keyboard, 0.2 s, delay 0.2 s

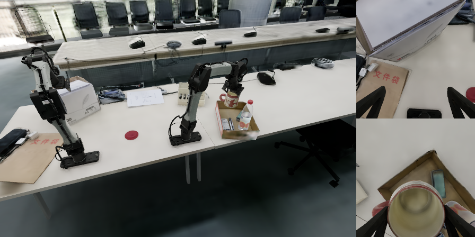R 375 665 1096, 27 91 32, 76 0 -65, 82. L -676 538 923, -14 89 43, 96 1 29, 94. Camera 849, 0 63 78, 100 0 0

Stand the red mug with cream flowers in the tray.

R> r1 x16
